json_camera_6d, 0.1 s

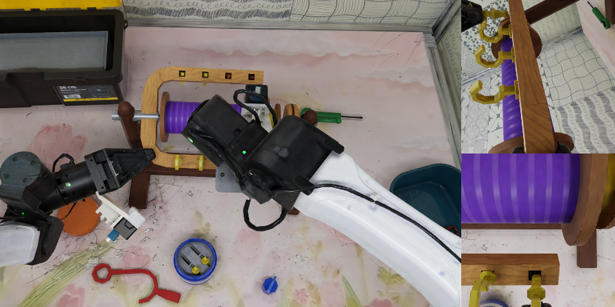R 30 19 682, -2 -2 100, 100 4 2, 5. L -140 4 730, 91 -36 19, -19 3 98, 18. Camera 843, 4 -43 -90
{"right": {"position": [0.030, 0.019, 0.682], "rotation": [0.035, -0.999, -0.021, 0.999, 0.035, 0.018], "gripper": 0.005}, "left": {"position": [-0.140, 0.004, 0.730], "rotation": [0.360, 0.932, 0.037, -0.190, 0.034, 0.981], "gripper": 0.018}}

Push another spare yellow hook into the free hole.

{"right": {"position": [0.028, 0.021, 0.688], "rotation": [0.028, -1.000, -0.014, 1.000, 0.028, 0.003], "gripper": 0.000}, "left": {"position": [-0.140, 0.004, 0.730], "rotation": [0.360, 0.932, 0.038, -0.190, 0.034, 0.981], "gripper": 0.000}}
